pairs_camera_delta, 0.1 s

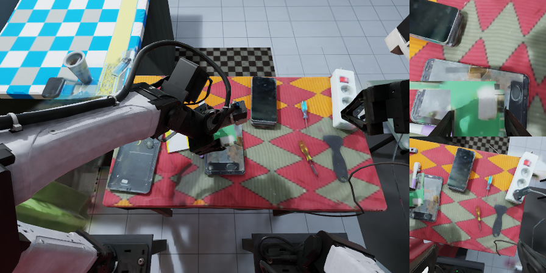R 276 -44 342, -7 -4 100, 99 -16 7, 90. L 36 1 539, 59 26 77, 16 89 -43, 57. Camera 552, 0 -42 -91

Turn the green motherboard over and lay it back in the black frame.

R: grip=+1 | L: position x=+5 y=+1 z=+2 rotation rx=+4.4 ry=+0.2 rz=+7.8 grip=-16
